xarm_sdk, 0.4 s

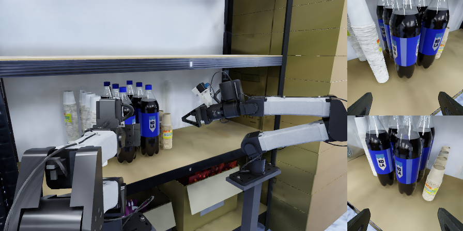R 223 -144 197, 84 48 -26, 49 -87 1, 91. L 229 141 178, 84 -46 -28, -48 -88 0, 91. Camera -472 413 437, 79 -55 -26, -57 -82 0
right.set_servo_cartesian([223.4, -143.8, 197.0, 178.5, -74.9, 31.1])
right.set_gripper_position(841)
left.set_servo_cartesian([229.5, 140.7, 177.7, -179.2, -74.0, -29.4])
left.set_gripper_position(842)

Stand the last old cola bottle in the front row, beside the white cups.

right.set_servo_cartesian([223.3, -143.8, 197.0, 178.8, -75.0, 30.8])
right.set_gripper_position(850)
left.set_servo_cartesian([222.6, 141.9, 196.5, -179.3, -74.5, -30.8])
left.set_gripper_position(850)
